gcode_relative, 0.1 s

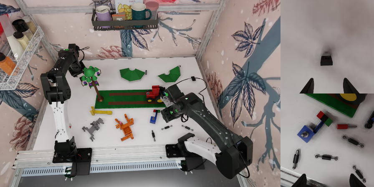R 164 -225 132, 23 11 -97, 42 -91 -1, 63. L 524 337 84, 25 13 -96, 54 -84 2, 44. Camera -193 -48 893, 55 -3 -83, -4 -100 0

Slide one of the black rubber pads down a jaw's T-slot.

T1 G91 G1 X0.0 Y0.0 Z0.0 A0.0 B0.0 C0.0 S63.5
T2 G91 G1 X0.0 Y0.0 Z0.0 A0.2 B-0.1 C0.2 S44.7
